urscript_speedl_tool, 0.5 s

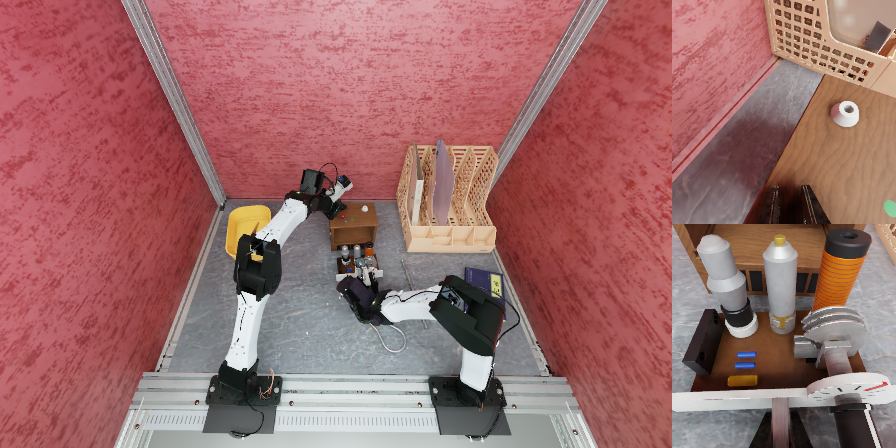R 92 849 443, -1 60 80, 99 -9 7, 10. L 30 725 678, 64 61 47, 57 4 -82, 17. Camera 891, 1 77 63, 100 -1 0

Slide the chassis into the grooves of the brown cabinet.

speedl(in_tool([0.011, -0.002, 0.000, 0.00, 0.04, 0.02]), a=5) # right
rq_move(255) # right
speedl(in_tool([0.000, 0.000, 0.000, 0.00, 0.01, 0.00]), a=5) # left
rq_move(211) # left
